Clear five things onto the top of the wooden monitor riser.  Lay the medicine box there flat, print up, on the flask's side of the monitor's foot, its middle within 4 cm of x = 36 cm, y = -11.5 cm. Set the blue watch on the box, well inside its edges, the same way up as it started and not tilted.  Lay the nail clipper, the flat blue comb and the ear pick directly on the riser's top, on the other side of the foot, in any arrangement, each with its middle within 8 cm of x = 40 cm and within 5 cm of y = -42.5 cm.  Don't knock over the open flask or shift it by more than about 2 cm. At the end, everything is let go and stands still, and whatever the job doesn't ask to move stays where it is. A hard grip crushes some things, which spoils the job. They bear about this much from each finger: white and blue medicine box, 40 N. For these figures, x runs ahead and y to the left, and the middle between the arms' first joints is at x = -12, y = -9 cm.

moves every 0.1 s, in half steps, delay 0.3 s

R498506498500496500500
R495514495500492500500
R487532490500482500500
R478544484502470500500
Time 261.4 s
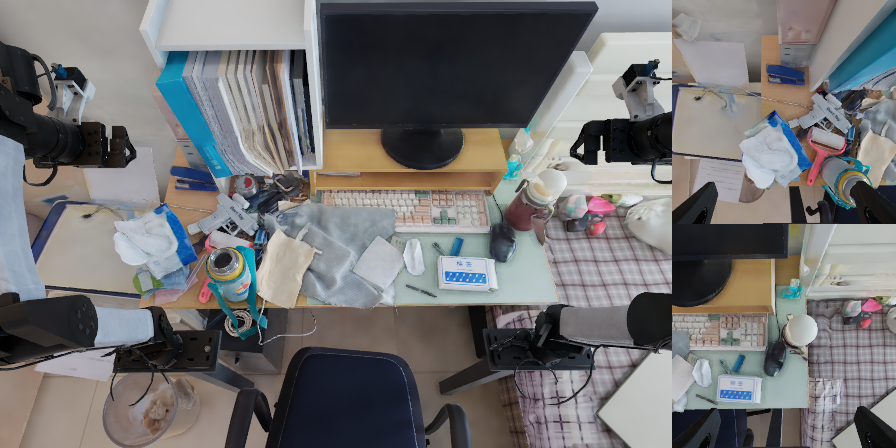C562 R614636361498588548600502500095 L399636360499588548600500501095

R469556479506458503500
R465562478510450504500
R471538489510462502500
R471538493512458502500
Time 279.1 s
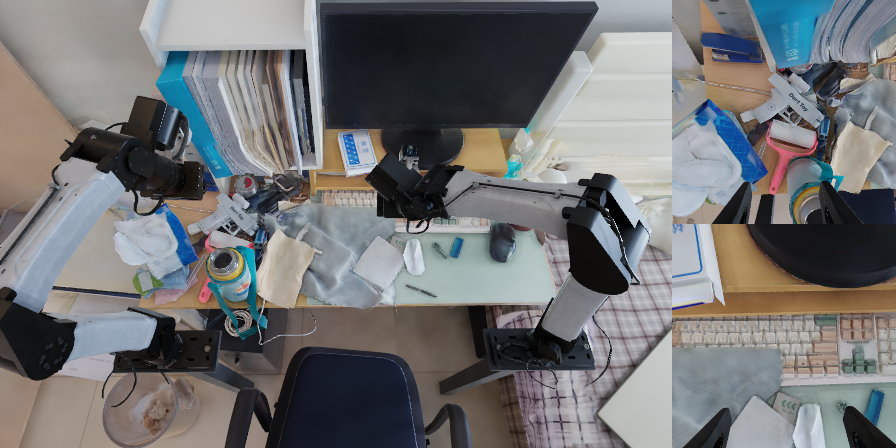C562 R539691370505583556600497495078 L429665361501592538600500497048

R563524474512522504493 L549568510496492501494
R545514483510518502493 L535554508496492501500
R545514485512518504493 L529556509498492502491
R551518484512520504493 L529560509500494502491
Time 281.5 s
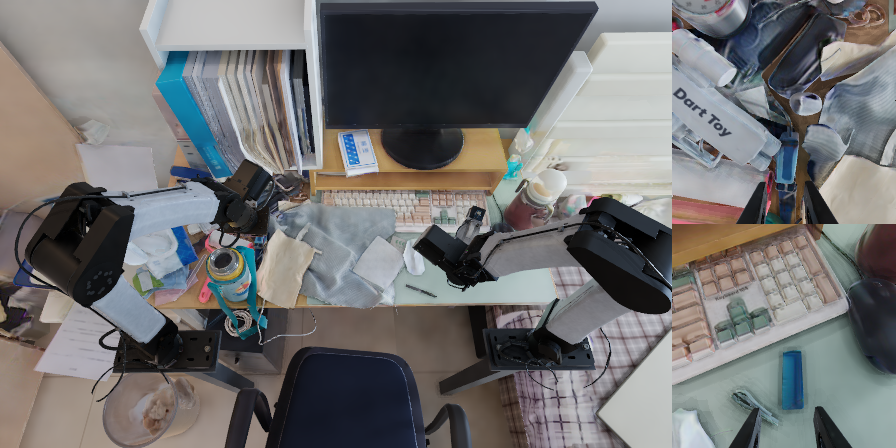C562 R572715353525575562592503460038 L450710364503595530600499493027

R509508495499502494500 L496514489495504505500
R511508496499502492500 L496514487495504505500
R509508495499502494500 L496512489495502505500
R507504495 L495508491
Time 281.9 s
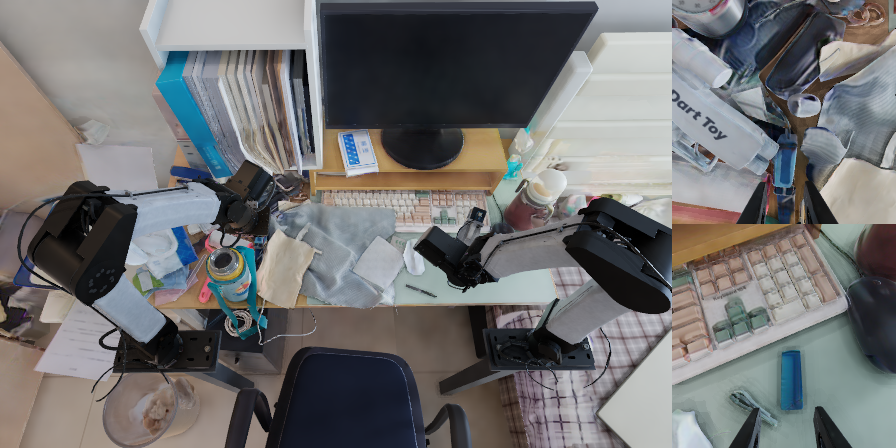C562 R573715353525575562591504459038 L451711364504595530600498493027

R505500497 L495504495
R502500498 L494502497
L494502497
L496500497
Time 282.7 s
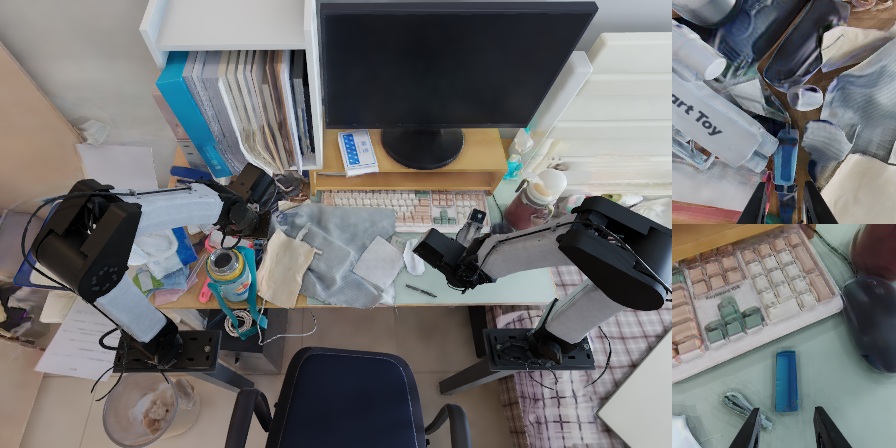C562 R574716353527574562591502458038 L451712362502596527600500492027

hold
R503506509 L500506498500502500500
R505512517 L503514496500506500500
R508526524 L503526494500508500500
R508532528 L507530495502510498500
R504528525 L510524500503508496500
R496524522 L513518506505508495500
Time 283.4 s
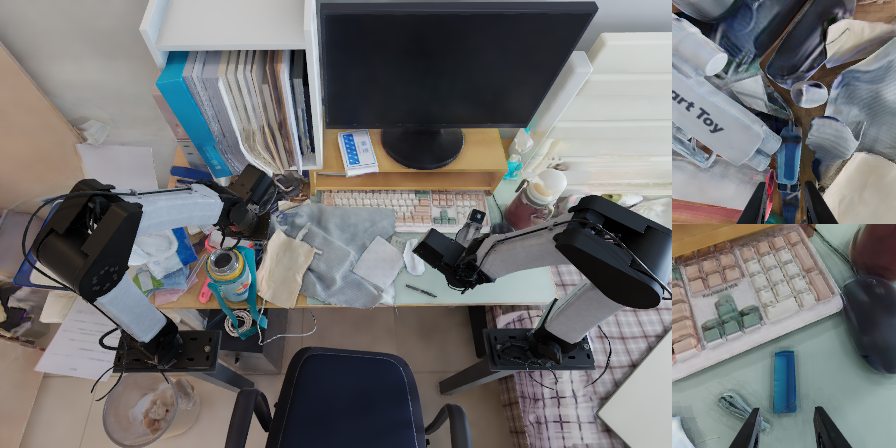C562 R574718353528574561591500458038 L450714361501596526600501491027

R491520519503498507500 L515514510505506493500
R494520515501498506500 L513516506505504495500
R494520511 L513516506503504494500
R496518510 L513516506503502494500
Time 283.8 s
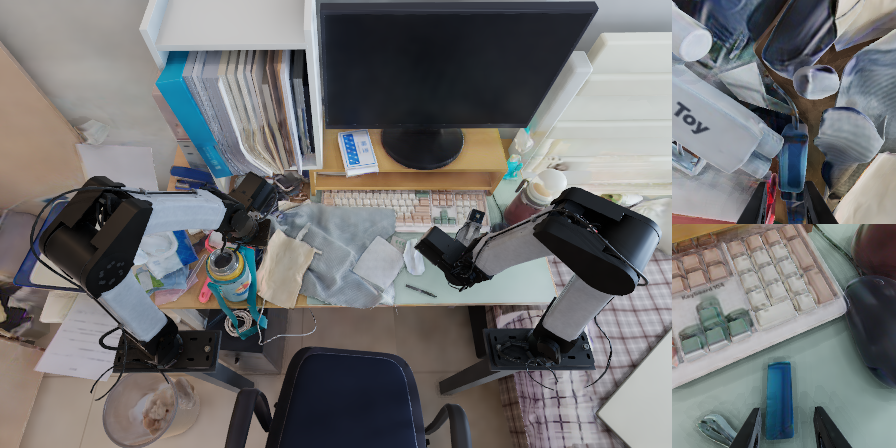C562 R576722355529573561591498458038 L449718360501597526599503487027

R495518507 L513512506503502494500
R495516507 L512512504503502494500
R495514507 L510512504503502494500
R495512505 L510510504
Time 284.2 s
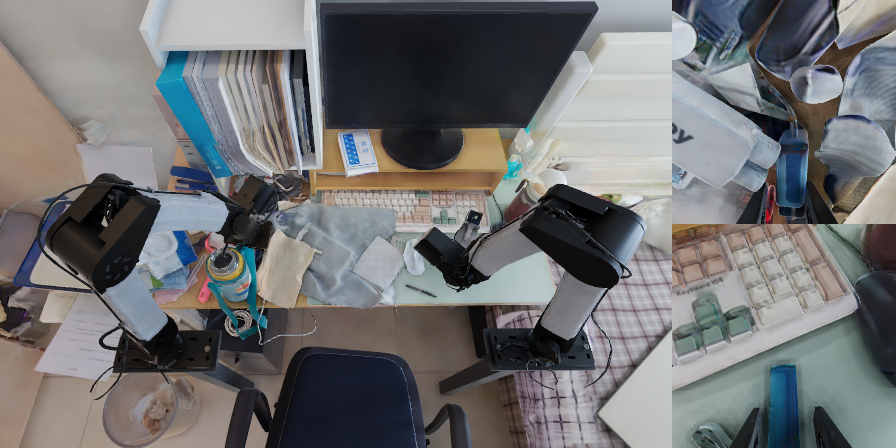C562 R576725356529573562591499458038 L449721360501597526599503487027

R497510504 L510506502
R498510500497498504495 L510502502
R500510500495498503495 L510500502
R500510498495498503494 L508500501
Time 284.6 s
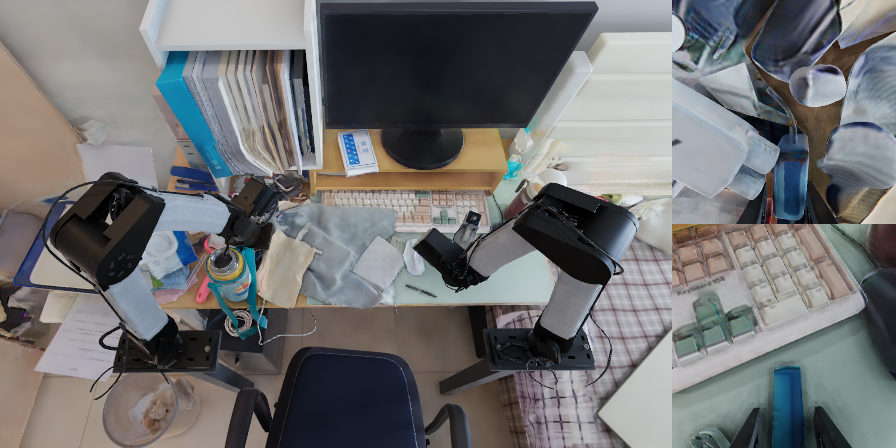C562 R575726357529572563591500458038 L450723361502596527599502486027

R500510498 L508500501
R503510496 L510500502
R503510496 L508500501
R503510494 L506500501
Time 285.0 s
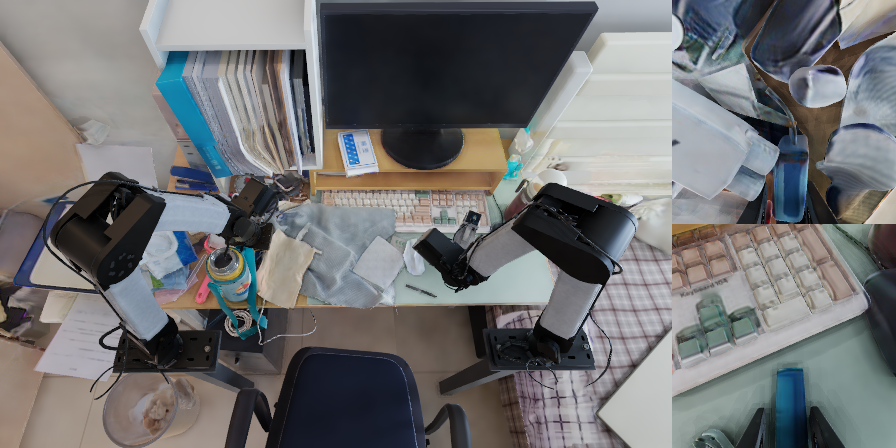C562 R575726358528572563591501459032 L450723361502596527599502486027

R501508494
R501508492494500499495 L500500500498500500495
R501508492494500499495 L500500500498500500495
R503508492494500497492 L498500500500500500492
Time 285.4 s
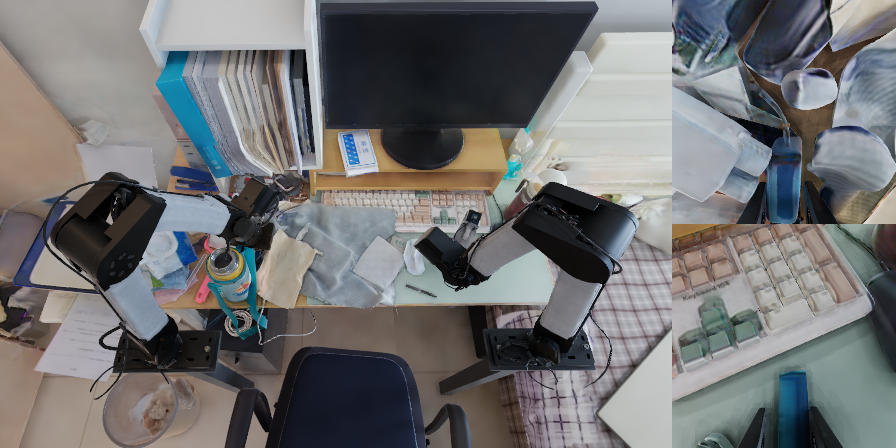C562 R575726358527572564591503459031 L451723361504596528599500486027

R505506493494500497492 L498500500500500500492
R508506491495500495492 L498500500500500500492
R510506489495500495492 L498500500500500500495
R510506489495500495495 L498500500500500500495
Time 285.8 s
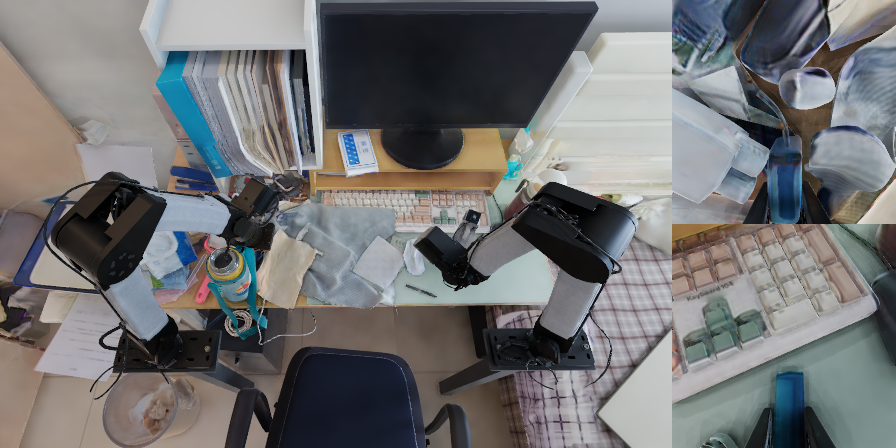C562 R574726359526572564591504459023 L451723361504596527599500485022

R510506489495500495495 L500500500500500500506
R510506489495500495506
R510506489495500495500
R510506489495500495500
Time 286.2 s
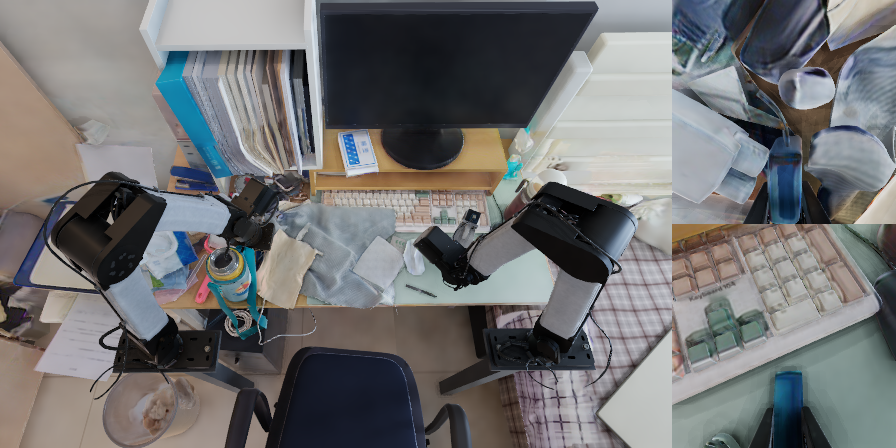C562 R574726359525572564591504459020 L451723361504596527599500485021

R510506489495500495500
R509506491497500495500
R509506491497500495500
R509506491497500495500
R509506491497500495500
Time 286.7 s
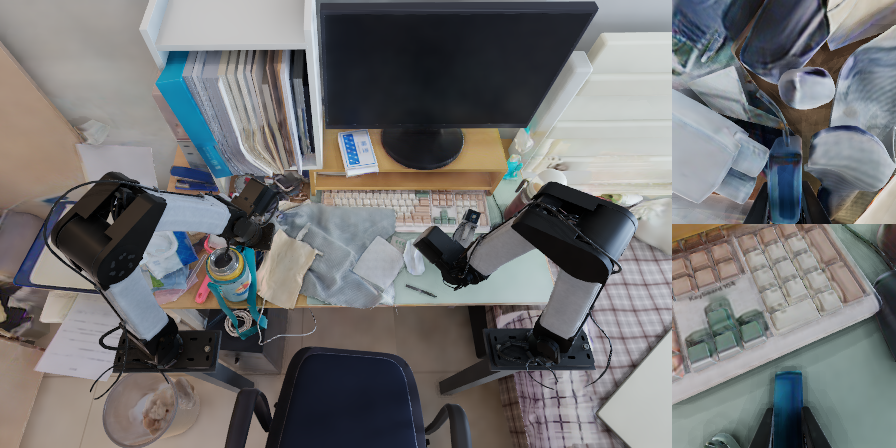C562 R574726359526573564591504459020 L451723361504596527599500485021

R509506491497500495500
R510506489495500495500
R509506491497500495500
R509506491
R509506491
R509498491 L498492500
R510488489 L500486500
R509468491 L500464500
R507448493 L500442500
R505424509502498500500 L505412505
R497400532511496506500 L516390515507498497500
R495384556519492509500 L536378516509494497500
R493376568522488512500 L549376508510490500500
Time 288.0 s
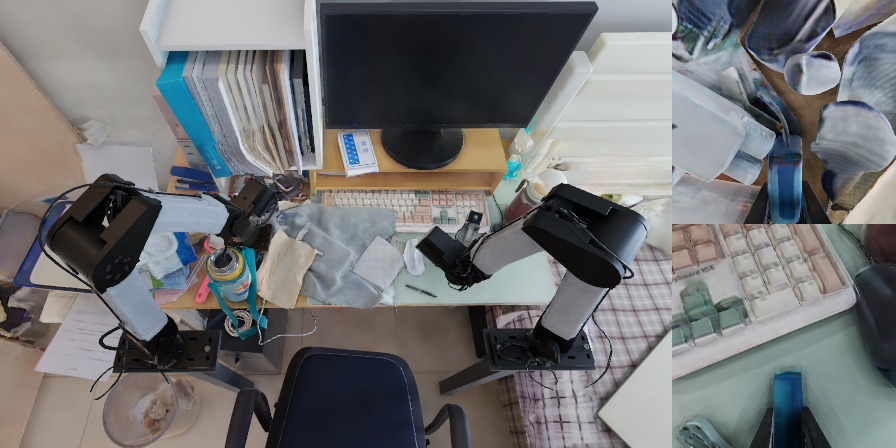C562 R577725354529577557591495460020 L450720359503597525599501485021

R497370581523484510500 L564378502510486502500
R500366589523478510500 L566378505512482502500
R501362595525476508500 L569384513516482501500
R502358598525472508500 L572394520518486501500
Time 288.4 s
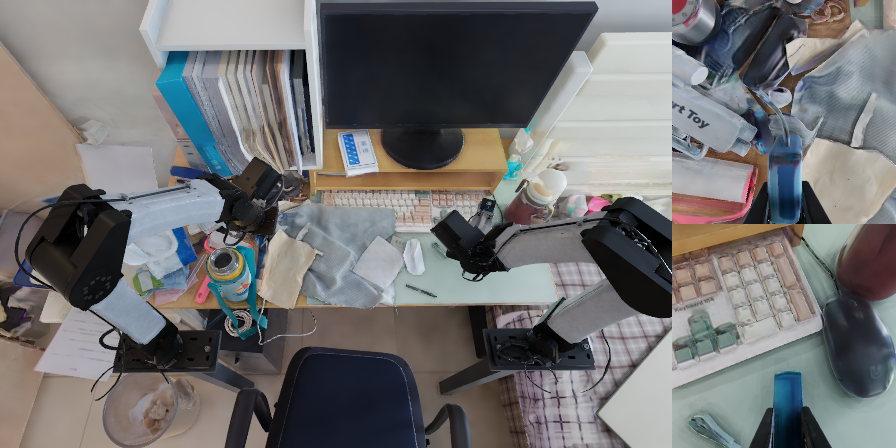C562 R582713356528578555592494462020 L458704362505595529599499485021

R499368593525472506500 L567424523516490503500
R498378589527474506500 L563444524515494505500
R495386582527476506500 L559452526517496505500
R496390585529478507500 L562452530520500503500
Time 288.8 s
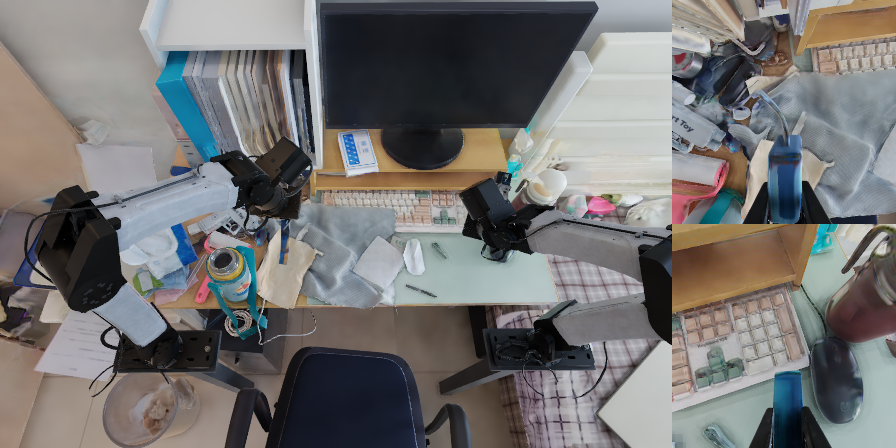C562 R587700364522580556595495469020 L473686364508592537599497486021

R498388591533480507500 L567446535522502500500
R499386595535482508500 L571446538522504500500
R493398580536486506500 L546458530518500499500
R494406586536486506500 L547460534518502501500
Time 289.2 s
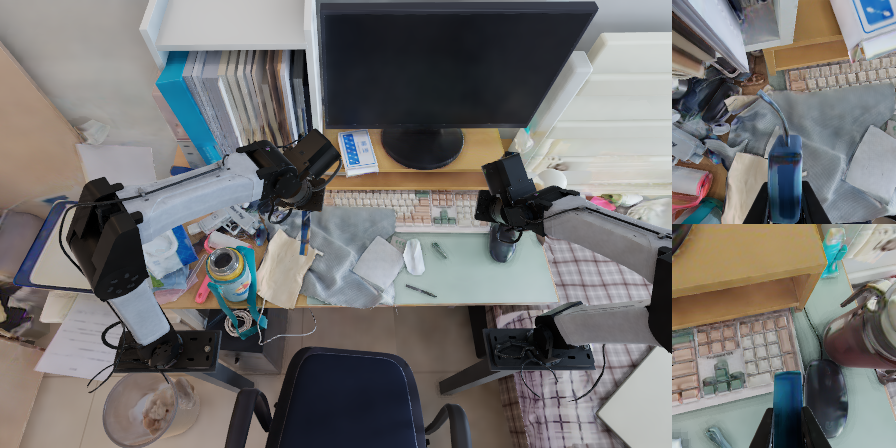C562 R590694370515582556598496479020 L484681367508590542599499484021

R499414591534486503500 L552460539518504501500
R504412598534488503500 L563456547520504499500
R506414614538484504500 L564460555520506499500
R504422626540482504500 L557468564518506501500
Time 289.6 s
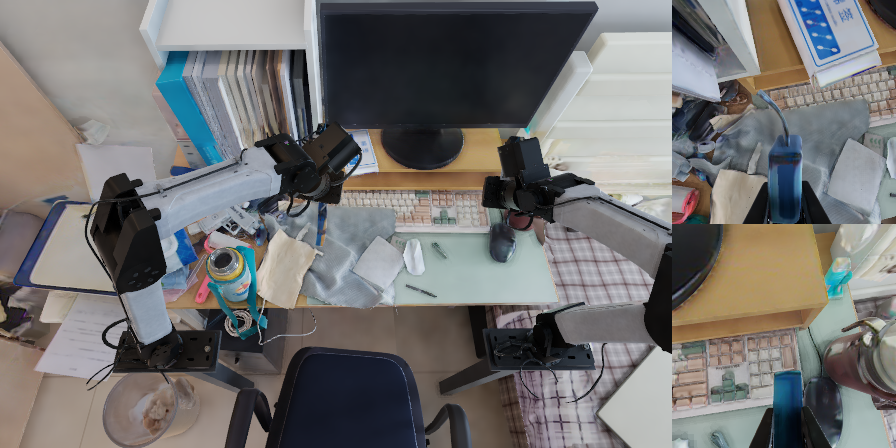C562 R591689376510582557599498486020 L494676371510587548598499481021

R503426618540484504500 L541474557516504501500
R499430617542486503500 L530488568512502502500
R497428619546486503500 L518496578510500502500
R499428617546490501500 L515494583510498500500
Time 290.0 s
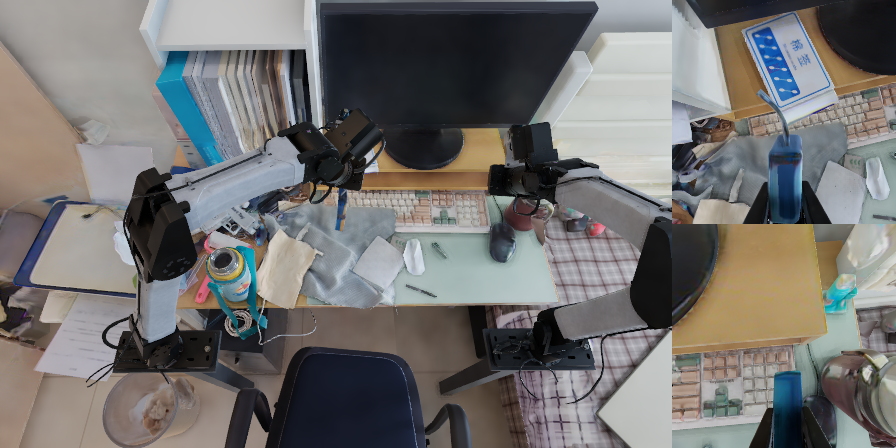C562 R595690384505584555600499492020 L505673378514584553597498477021

R502436614546492501500 L509506584508498501500
R503436610546494501500 L508512574506500501500
R503438618548496502500 L512512565
R503436622553498500500 L510516550
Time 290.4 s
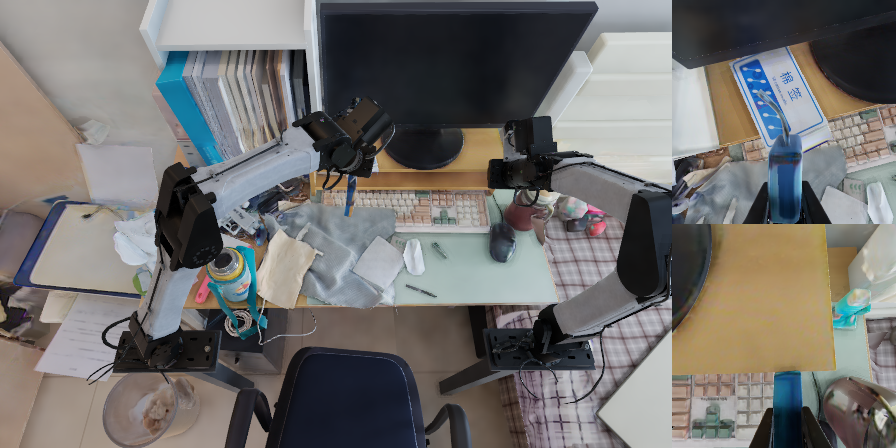C562 R596695390501584554600500498020 L509675388514583555597500476021

R501414620559500499500 L507504534
R498392613561500500500 L507490521505502497500
R500400599555500499500 L509490522507500495500
R501412593551502500500 L510494528507500495500
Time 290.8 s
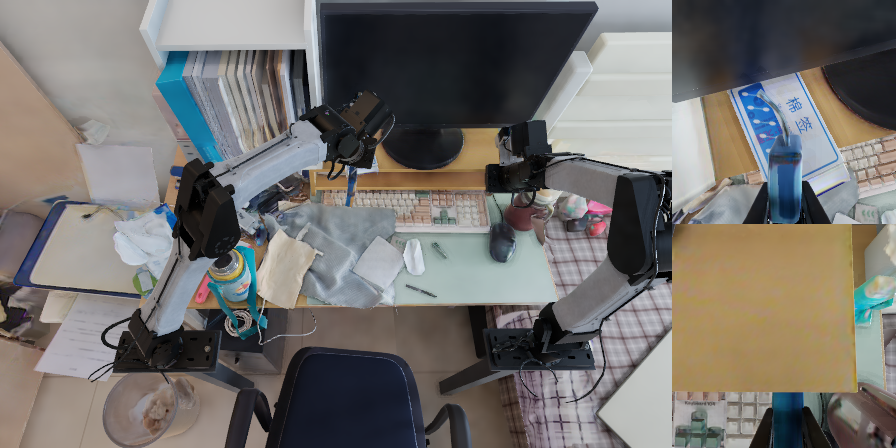C562 R596702392499587550600501501020 L510681397512583555597501476021

R501416595549502500500 L509500532507498495500
R504420590547502499500 L509504534507498495500
R502414589549502500500 L507496530507498493500
R502414589549502500500 L506498527507498493500
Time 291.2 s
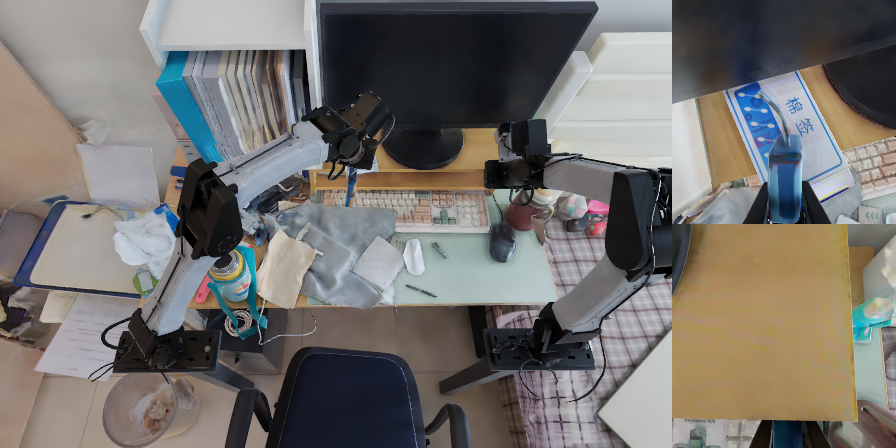C562 R596702396498584554600501502020 L510683397512583554597502475021

R502418589549502498500 L506504525507498495500
R502422589549502498500 L504510523507498497500
R504422590549502498500 L503516519
R502416589551504498500 L501514516
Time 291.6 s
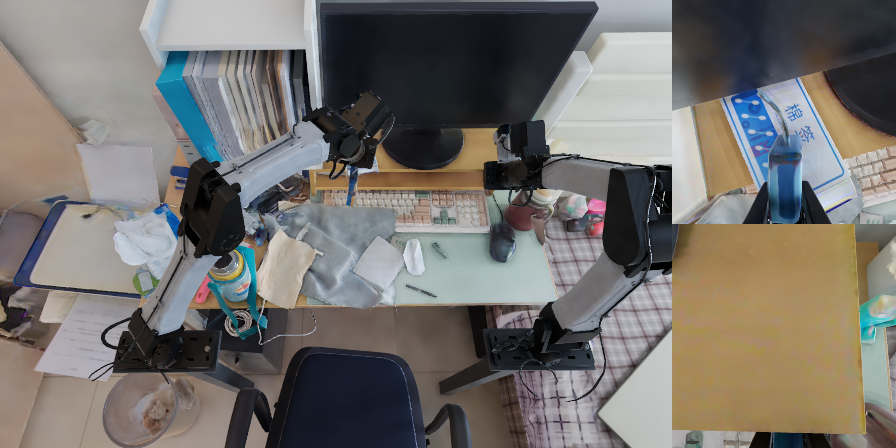C562 R596704396497585553600502502020 L511683399513583555597501475021

R502412587551504498500 L500514514
R502410587551504498500 L496514514
R502410587551504498500 L496514512
R502408587551504498500 L494514511
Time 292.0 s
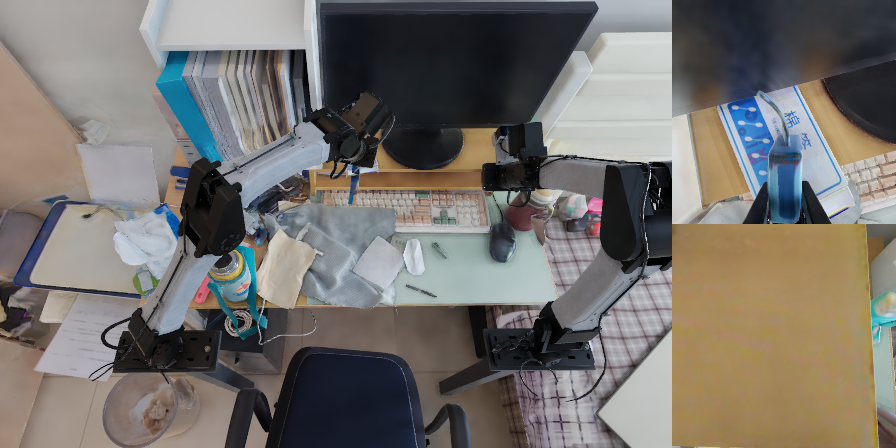C562 R596706396497585552600502502020 L512684400515582556597500475021

R502408587551504498500 L494514511
R500410587551502500500 L494514509
R500410585549502500500 L493514507
R500410585549502500500 L493512507
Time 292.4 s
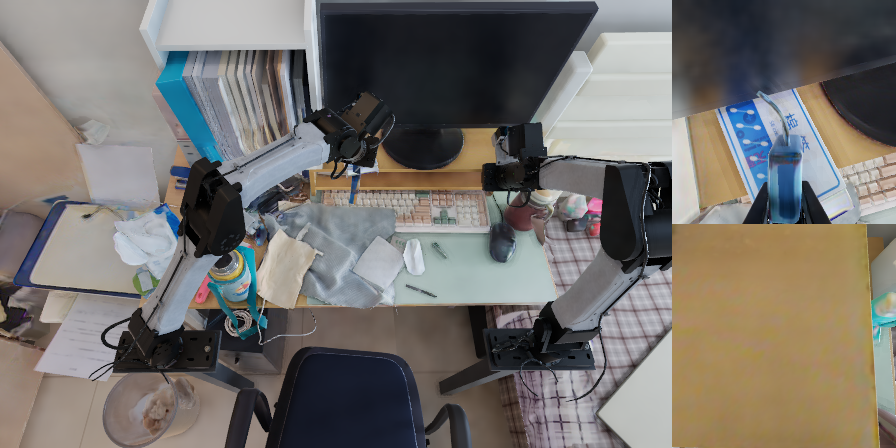C562 R596706396497585553600502502020 L512684401515581557597499475021

R500412585549502500500 L493512505
R500412585549502500500 L493512503
R501412583549502500500 L491512503
R501414583549502500500 L492512501
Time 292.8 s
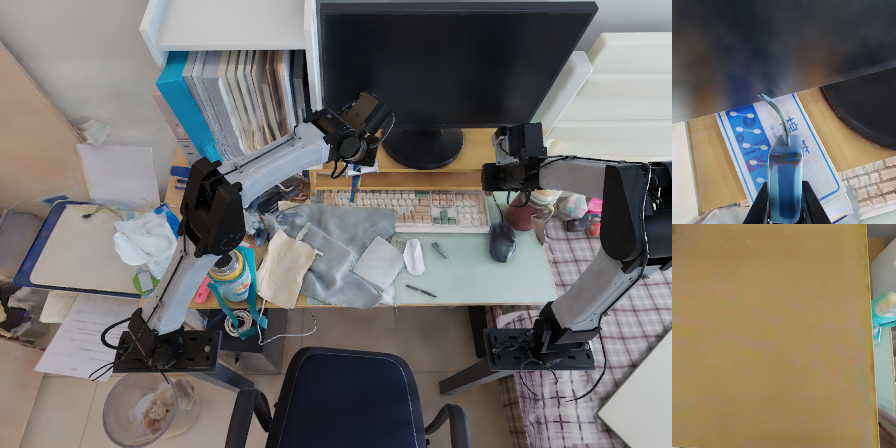C562 R596706396497585553600502502020 L513684401516580557597499475021

R501414583549502500500 L492512501
R501414583549502500500 L492512499
R501414583549502500500 L494512499
R501414583549502500500 L494510499
R501414583549502500500 L494510499
R501414583549502500500 L494510499
R501414583549502500500 L494510499
R501414583549502500500 L494510499
R501414583549502500500 L494510499
R500500500500500500500 L500500500500500500500
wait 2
R499498504
R497498504
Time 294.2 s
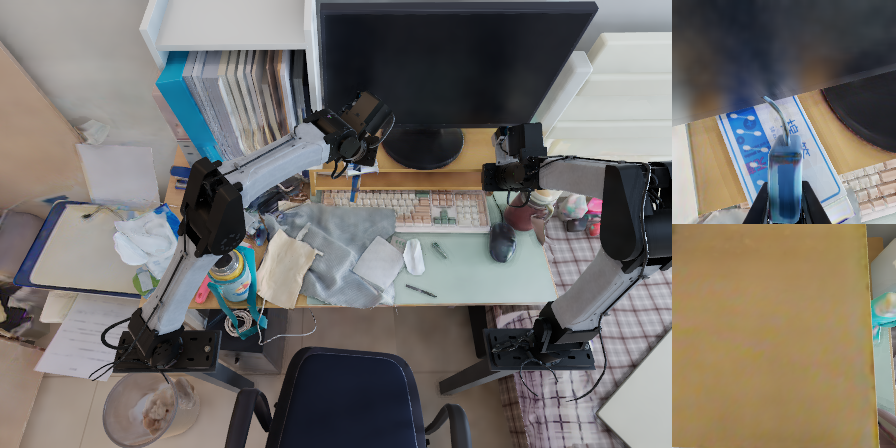C562 R596706396498585553600501502020 L513684402516580558597499475021

R497498504
R497498504
R497498504
R497498504
R496498497 L500502500500500500514
R495498491 L500504500
R494498477506500501500 L502500498500500498496
R492500460508500501500 L513468494505502493492
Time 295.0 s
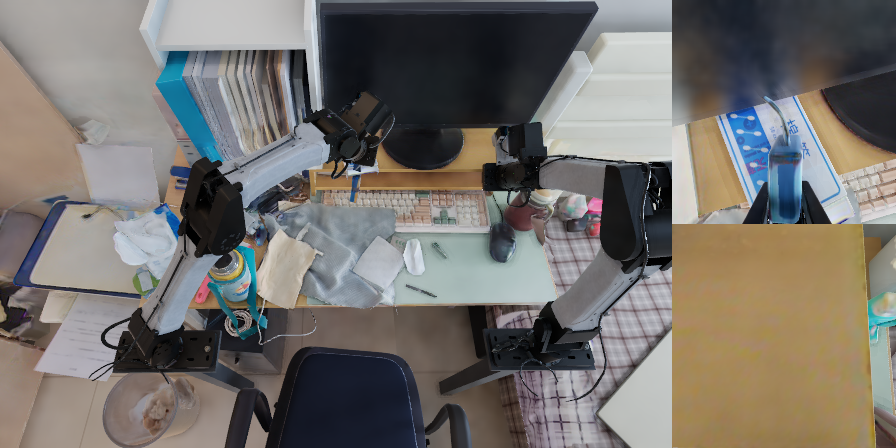C562 R597706396498585552600501502020 L512684402515580558597499476024

R492508438508500501500 L513464492503504492505
R487522419504500503500 L514464490503504492509
R481522414502500502500 L514456486503504492500
R482510420504502503500 L513450482503504492500
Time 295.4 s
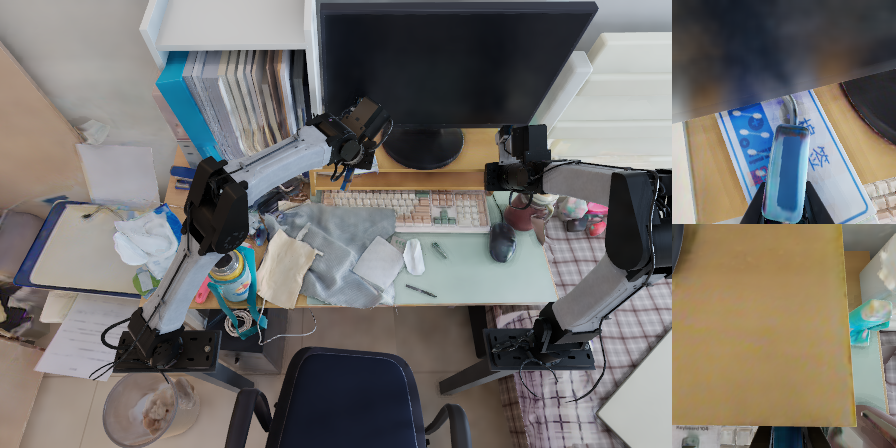C562 R597702395499581558600501501020 L511689403511581557597502477027

R488482439508502503500 L509438471503504492500
R492468450510502502500 L506426461503504492500
R497484459504502503500 L504426462503502492500
R496488463502502500500 L501414445504502490500
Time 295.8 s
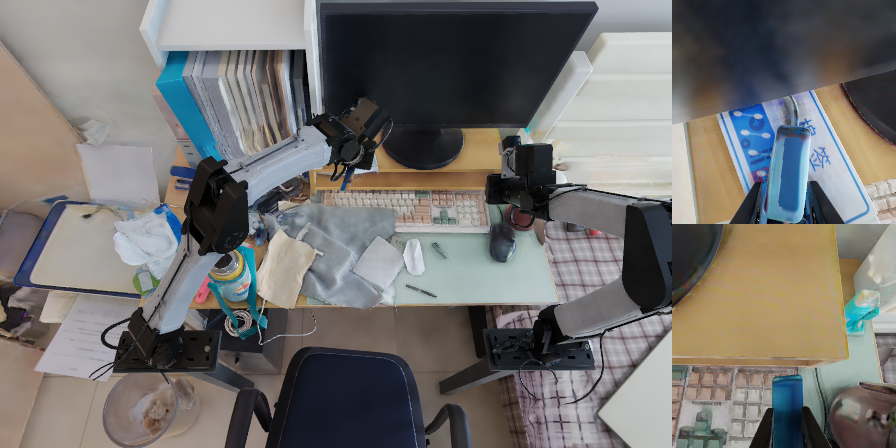C562 R595698387498574567600501502020 L510689403511581557597503477033

R498494463498500500500 L499402429506502489500
R496512463492500501500 L502400439508502485500
R500508476492500501500 L504392438511500484500
R500510488490500498500 L500394437513498482500
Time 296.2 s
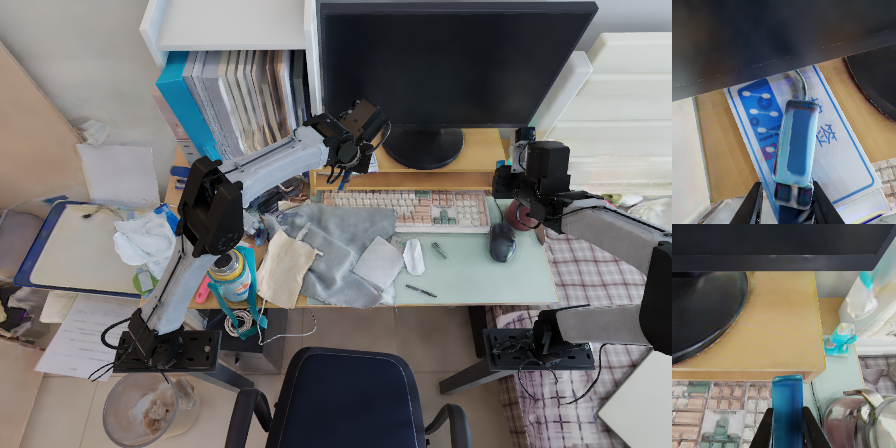C562 R594684387498562578600502501020 L507688398509584554597505476033

R499514492488498498500 L497406445511498484500
R501502508490498498500 L496404437513498482500
R505500519490498498500 L496400435513496482500
R502514514488498500500 L497408443513496482500
